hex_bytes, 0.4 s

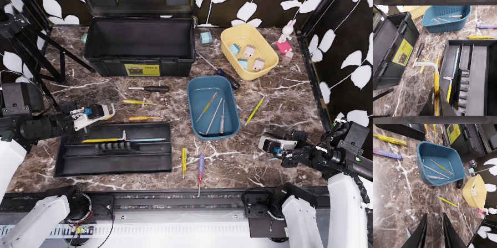R 267 576 187, -51 66 55, 22 -52 82, 28. L -231 553 234, 57 69 43, 31 30 -90, 8. Camera 700, 3 93 38, 100 -3 0

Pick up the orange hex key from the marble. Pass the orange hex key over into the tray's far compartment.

61F76F78C9C05176DBB1F67B80180470D4E087DFFF
